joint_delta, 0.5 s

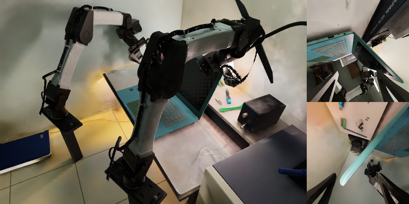R joints -12 107 104 -58 -43 103, 455 -208 242, 49 59 -65, -87 35 -35, 94. L joints 5 130 114 -72 56 -64, 459 130 136, 9 -82 -56, 90 -17 40, 85. Camera -214 -503 632, 57 51 -65, 66 -75 0

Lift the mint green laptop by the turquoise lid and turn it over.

R441539461477440408493 L498497500495497501499
